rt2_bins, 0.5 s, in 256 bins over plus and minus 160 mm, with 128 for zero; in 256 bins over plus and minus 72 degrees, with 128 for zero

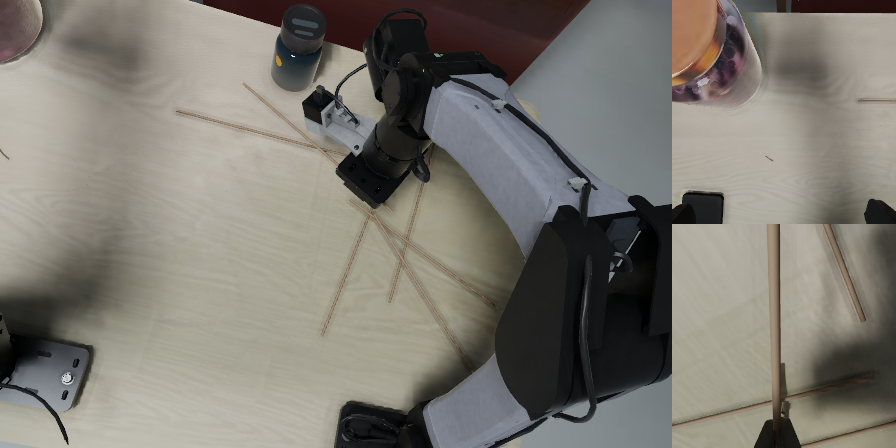R 301 -118 65, 1 2 -100, 88 -48 0, 3. L 279 301 306, 46 1 -89, 2 -100 -1, 92. Camera -7 7 702, 36 -14 -92, 18 -96 22

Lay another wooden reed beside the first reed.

0 164 156 98 128 127 159 255 128 128 128 128 128 128 0
